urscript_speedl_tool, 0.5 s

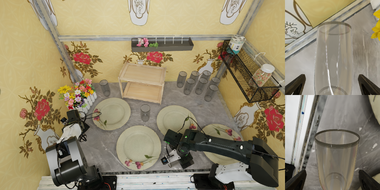R 192 828 239, 2 100 -1, -41 1 91, 90. L -419 836 382, -41 88 24, 53 1 85, 90. Camera 887, -1 77 64, 100 1 0

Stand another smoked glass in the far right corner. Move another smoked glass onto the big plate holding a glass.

speedl(in_tool([0.000, -0.001, 0.027, 0.00, 0.00, 0.00]), a=5) # right
rq_move(1) # right
speedl(in_tool([0.000, -0.001, 0.030, 0.00, 0.00, 0.00]), a=5) # left
rq_move(1) # left
